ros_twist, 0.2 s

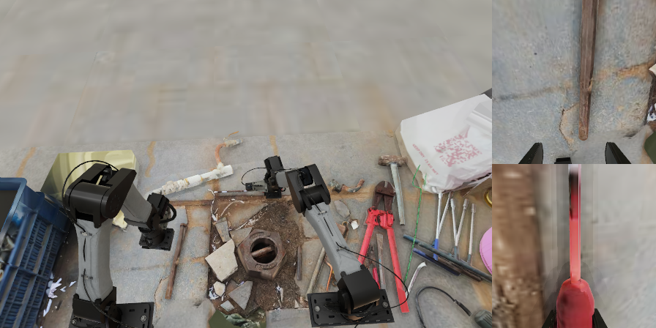R 527 -160 23, 33 15 -93, 94 -1 33, 25. L 252 245 158, -1 0 -100, -14 -99 0, 49. Camera -112 -46 1201, 55 -2 -83, -5 -100 -1

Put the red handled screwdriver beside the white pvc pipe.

right_twist: {linear: {x: -0.001, y: -0.002, z: -0.002}, angular: {x: 0.00, y: 0.00, z: 0.00}}
right_gripper: {position: 0.000}
left_twist: {linear: {x: 0.000, y: 0.000, z: 0.000}, angular: {x: 0.00, y: 0.00, z: 0.00}}
left_gripper: {position: 0.050}
